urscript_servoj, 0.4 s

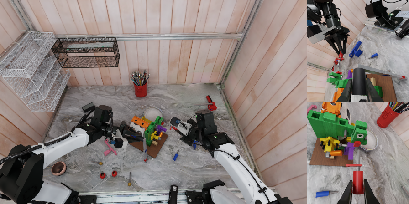R joints 13 55 43 -28 -22 -45, 275 -181 167, 56 52 -65, 81 -49 31, 16. L joints -28 83 50 -6 65 86, 229 10 185, -15 -95 -28, -64 31 -70, 21. Camera -115 -55 858, 63 -1 -77, -3 -100 -1
servoj([0.2258, 0.9621, 0.7539, -0.4919, -0.3773, -0.7837]) # right
rq_move(217) # right
servoj([-0.4949, 1.4548, 0.8793, -0.0988, 1.1285, 1.4924]) # left
rq_move(204) # left

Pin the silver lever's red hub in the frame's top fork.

servoj([0.2268, 0.9607, 0.7577, -0.4758, -0.3845, -0.7883]) # right
rq_move(254) # right
servoj([-0.5169, 1.4731, 0.8589, -0.1487, 1.1286, 1.4803]) # left
rq_move(243) # left
